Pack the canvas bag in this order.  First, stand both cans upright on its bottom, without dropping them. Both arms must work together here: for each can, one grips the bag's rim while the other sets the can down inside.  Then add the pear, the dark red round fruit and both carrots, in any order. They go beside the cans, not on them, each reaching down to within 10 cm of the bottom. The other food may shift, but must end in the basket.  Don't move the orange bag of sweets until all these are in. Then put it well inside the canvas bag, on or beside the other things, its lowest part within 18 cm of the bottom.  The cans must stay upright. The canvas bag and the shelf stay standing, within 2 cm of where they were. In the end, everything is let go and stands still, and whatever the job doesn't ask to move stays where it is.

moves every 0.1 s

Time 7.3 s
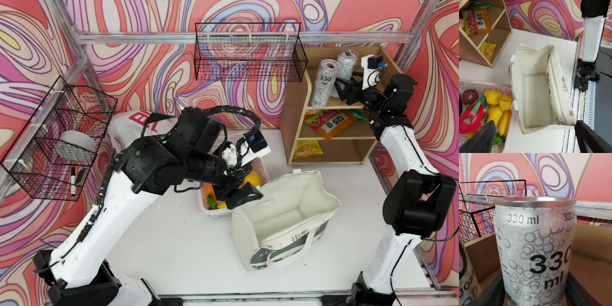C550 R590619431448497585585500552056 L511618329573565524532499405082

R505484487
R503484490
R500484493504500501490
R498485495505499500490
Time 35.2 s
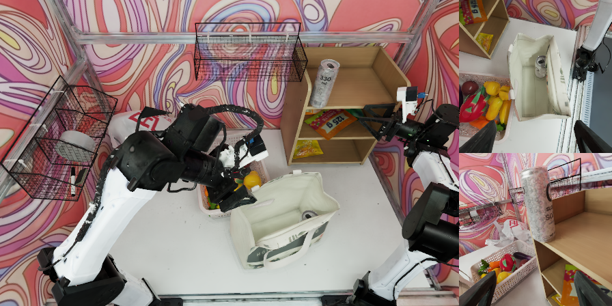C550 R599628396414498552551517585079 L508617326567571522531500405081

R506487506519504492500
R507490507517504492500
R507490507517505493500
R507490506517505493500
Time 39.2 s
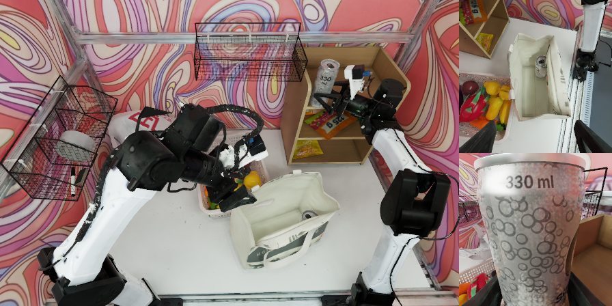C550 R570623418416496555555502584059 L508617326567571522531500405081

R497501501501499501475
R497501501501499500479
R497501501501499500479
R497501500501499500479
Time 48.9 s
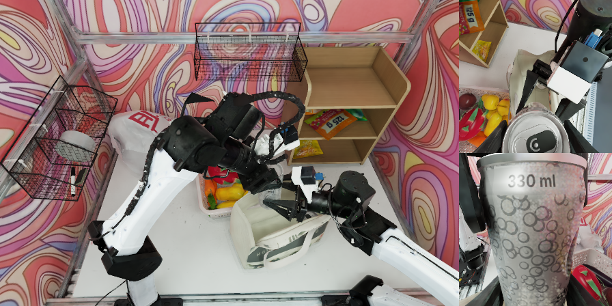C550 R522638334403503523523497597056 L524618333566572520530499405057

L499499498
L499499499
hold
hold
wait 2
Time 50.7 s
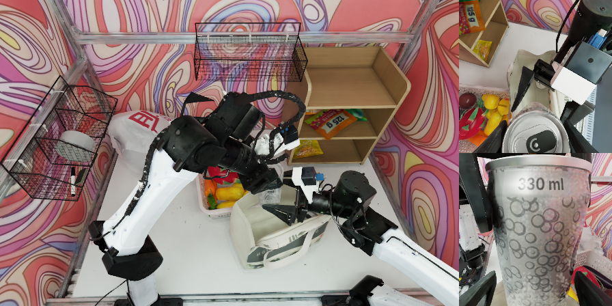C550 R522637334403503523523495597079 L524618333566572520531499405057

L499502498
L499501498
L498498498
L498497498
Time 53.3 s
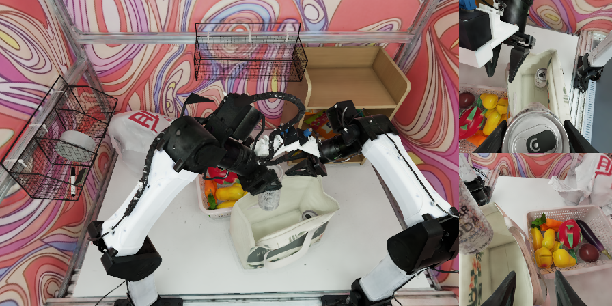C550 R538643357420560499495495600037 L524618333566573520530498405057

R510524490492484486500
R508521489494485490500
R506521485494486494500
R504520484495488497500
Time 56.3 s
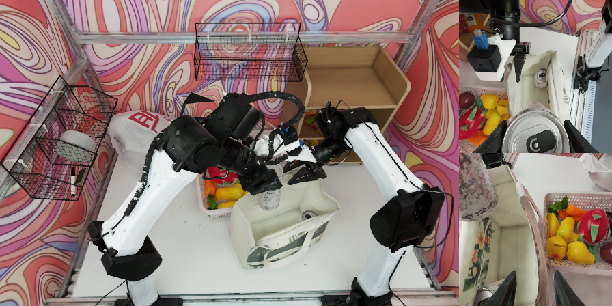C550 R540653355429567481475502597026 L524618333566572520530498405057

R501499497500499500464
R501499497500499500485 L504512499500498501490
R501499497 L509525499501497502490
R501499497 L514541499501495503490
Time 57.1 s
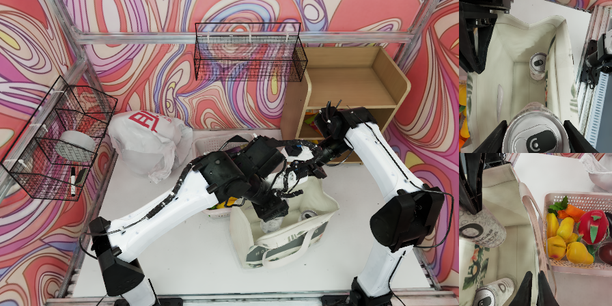C550 R540653355429567481474500597005 L531648329555581518535497406057

R501500497 L524544512507486495490
R501500497 L521537515507486494490
R501499497 L519532518507486493490
R501500497 L517530519506488493490
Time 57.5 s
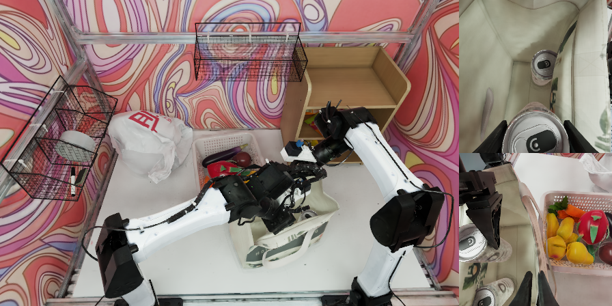C550 R540653355429567481474500597005 L537663331554580525544499410057

R501500497 L515532518505489495490
R501500497 L513532517504491497490
R501500497 L511530515503492498490
R501499497 L509526513503493498490
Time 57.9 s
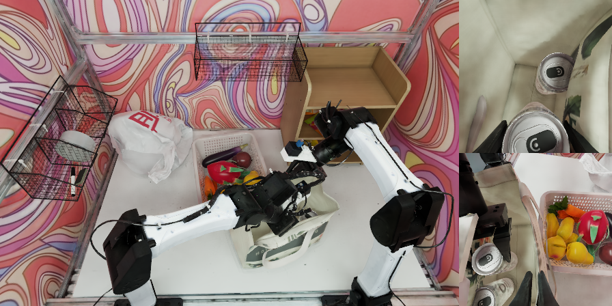C550 R540653355429567481474500597005 L541673334554579529549498413057

R500500497 L507523512503494498490
R501500497 L505520511503495499490
R501500497 L503518509503495499490
R501500497 L501516508503496500490
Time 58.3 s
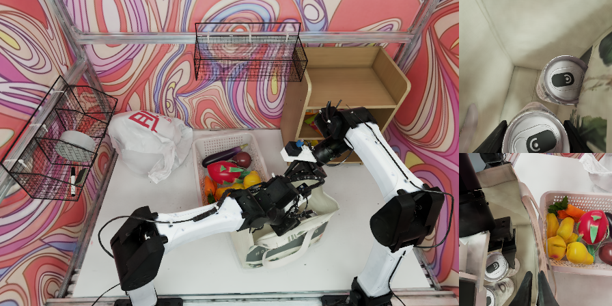C550 R540653355429567481474500597005 L543679336555578530551497414057

R501500497 L500515507503496500490
R500500497 L499511506502496501490
R500500497 L497508505502496501490
R500500498 L496506505502497501490
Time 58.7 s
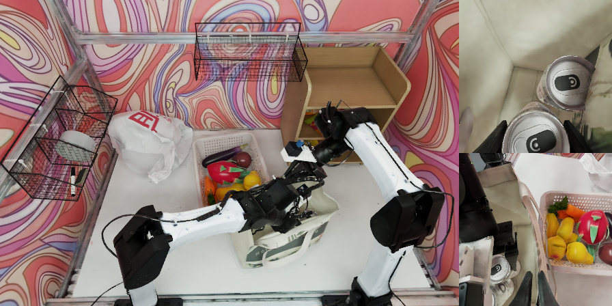C550 R540653355429567481474500597005 L544681337555578530552497414057

R500500498 L495505504503497501490
R500500498 L495505504503497501490
R500500498 L495505504503497501490
R500500498 L495504503502497501490
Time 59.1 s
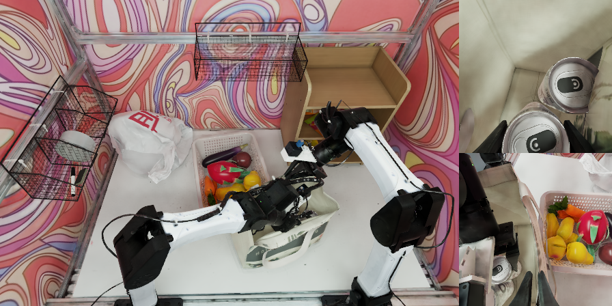C550 R540653355429567481474500597005 L544681338556577532553497415057

R500500498 L495503502
R500500498 L494504500
R500500497 L494504499
R500500498 L494504498500500503490
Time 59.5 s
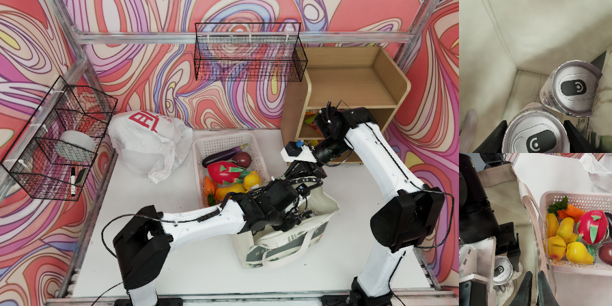C550 R540653355429567481474500597005 L544681338556575534554498416057

R500499498 L495504498499500503490
R501500497 L495504498499500503490
R500500497 L495504498499500503490
R500500497 L495504498499500503490
R500500497 L495504498499500503490
R501500498 L495504498
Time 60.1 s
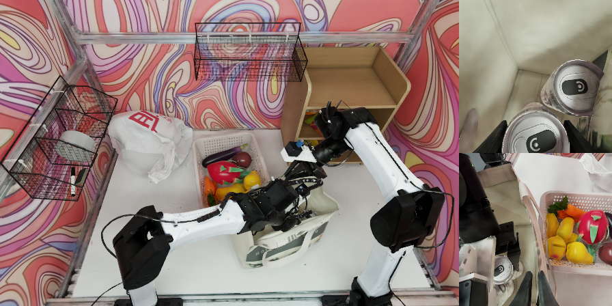C550 R540653355429567481474500597005 L544681338555576535554499416057

R501500498 L496503498
R500500497 L497503498
R501500498 L498503498
R501500498 L499503498
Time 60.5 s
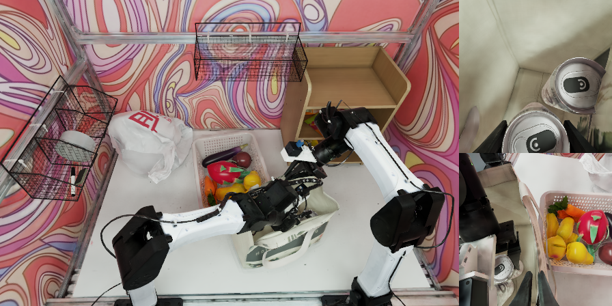C550 R540653355429567481474500597005 L543681338555576535555499416057

R501500498 L499503498
R500500497 L499503498
R501500497 L499503498
R501500497 L499503498
R501500497 L499502498499501501514
R500500497 L499501498499501501509
R500500497 L500500499499501501506
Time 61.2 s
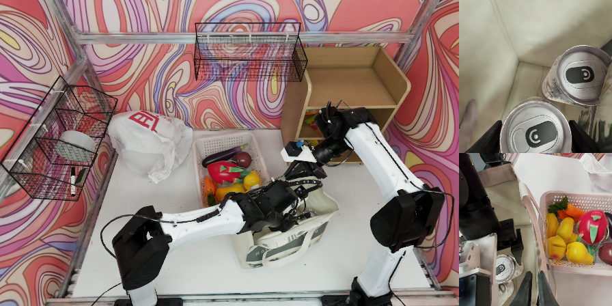C550 R540653355429567481474500597005 L541683337551579533554500416066

R501500497 L506494502501501497500
R501500498 L509491504502500495500
R500500497 L511489505502500494500
R500500497 L509480503503500493500
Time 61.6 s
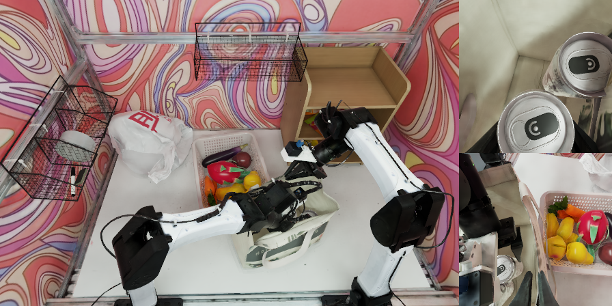C550 R540653355429567481474500597005 L540684336549581532554500416066

R501500497 L506471502503500493500
R501500498 L503463500503500493500
R500500497 L501455499503500493500
R500500497498500499518 L500449497504499493500
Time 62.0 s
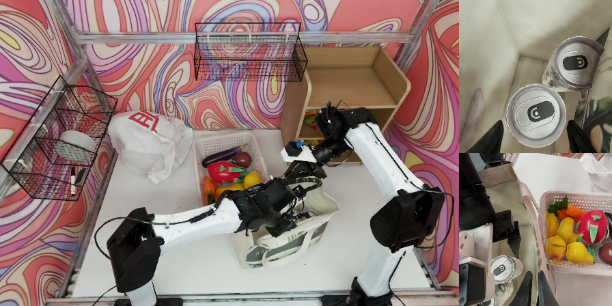C550 R540653355429567481474500597006 L538678335550581532554500416066

R501500498498500499518 L498449495504499494500
R501500498498500499514 L495451493504498495500
R500499498 L493453492504497496500
R500486498498506500500 L491451493504496496500
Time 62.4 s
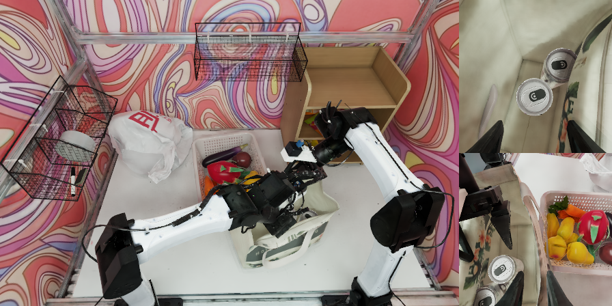C550 R540653355429567481475501597022 L535666333550579534554502416066

R500473499498512500500 L488448494503495496500
R503462501499519500500 L481441497503494496500
R505455503500523501500 L473436500503493496500
R514463511501528503500 L460441512503491496500
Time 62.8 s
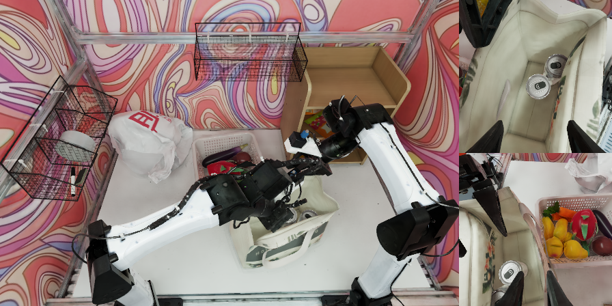C550 R541642353426567491490503599022 L530650331550578537556503417066

R521475522502532505500 L449450524501490496500
R528485534505535506500 L441471540500489497500
R529487546511536507500 L441487548499491497500
R531485553517536507500 L449506551499494498500
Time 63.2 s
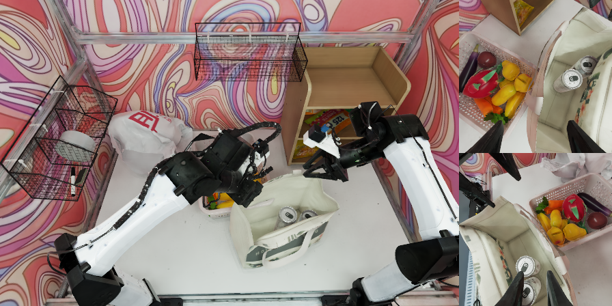C550 R551638350424564508523515596022 L508641344545577545569502428066

R536483556521536506500 L457520552499497498500
R542481555523537504506 L467534552499498499500
R548480554524537503506 L475537555501498498500
R554479551525537502507 L482542558503496499500
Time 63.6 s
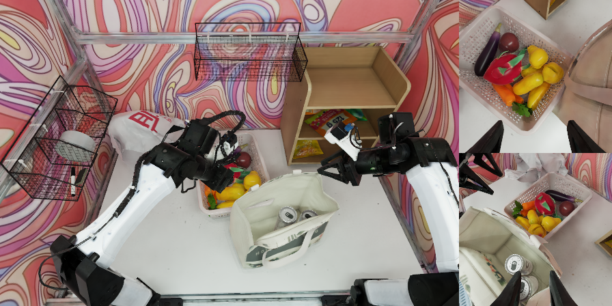C550 R562638353429561535554516583028 L491652358537582544576501435066

R559478548526537501500 L486549561503493501500
R563478545526537500505 L489555558503486505493
R565476543527537499500 L490555555504480508493
R559474541526532498500 L492548546504474511491
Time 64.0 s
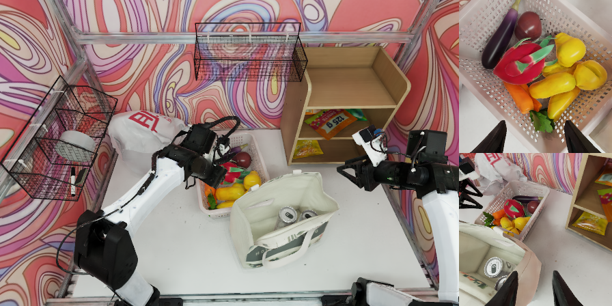C550 R578640354444556561579515559033 L485671371523587544583506445058

R553472539525527496500 L492541539504469513494
R539470538524518494500 L496534529504466515492
R528471536522512493500 L498528522504465515495
R521472534521507492500 L498520519505465515494
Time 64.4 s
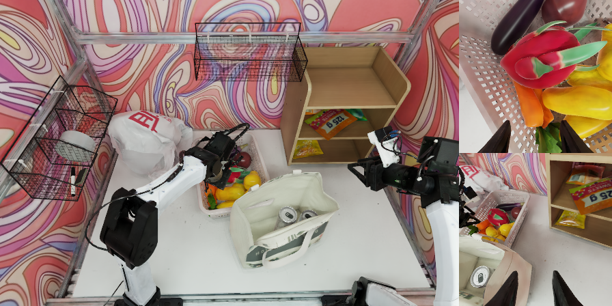C550 R585639356452553570587516547033 L485684376496590544592520467050

R519473532521506491500 L494517514505466514500
R518473532521506491500 L492515509504469513495
R518474532521505491500 L491514504503472512500
R517473530520505491500 L492512502502476511500
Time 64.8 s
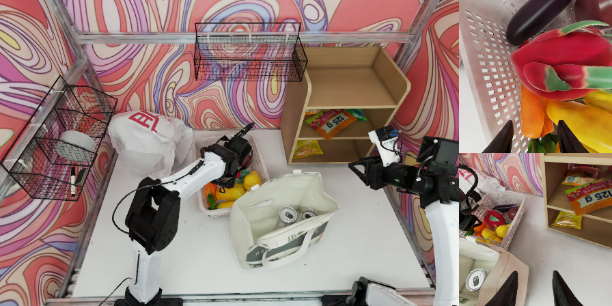C550 R586640357455553572588514545033 L485689378474588541594532492045

R514471527520503492500 L493511501502479510500
R511472525518502493500 L494508501502485508500
R509474522517501494500 L494506501502490506500
R507476519515500495500 L495504501502494504500
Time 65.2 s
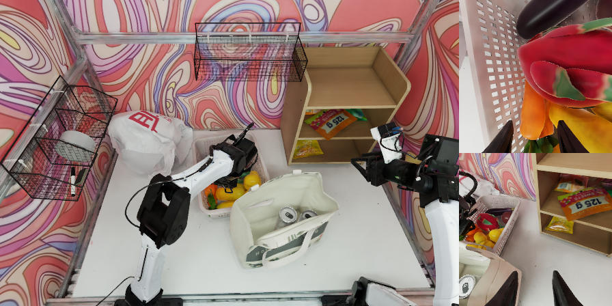C550 R588638360458551575589509544033 L484691378464586536593537503045

R505478516514500495500 L497503503503496503500
R504480513512500496500 L499503504503497503500
R503483510510500497500 L500503504503497503500
R502486508508499497500 L500503504502498502500
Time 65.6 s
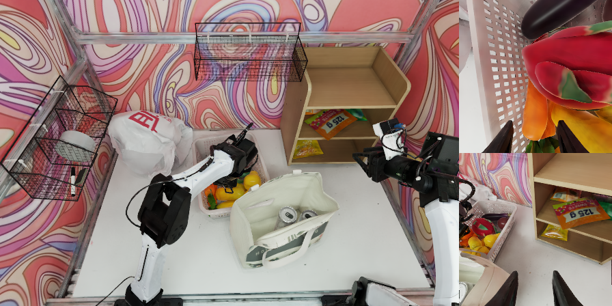C550 R589635363459546579590504544033 L484691378462585537592539506045

R501489506506499498500 L501503503
R500493503504499499500
R500495501
R499497500
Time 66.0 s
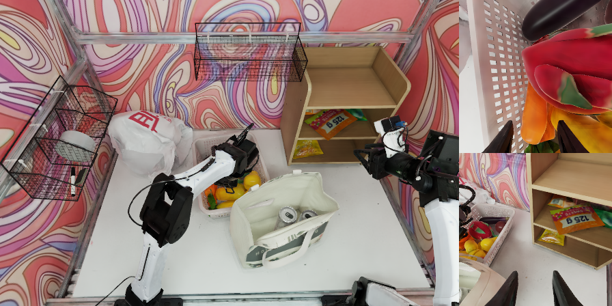C550 R590633364460544581590501544033 L484691378461584537592540507045

R499498499
R498499499
R498499499
R498499499
R498499499
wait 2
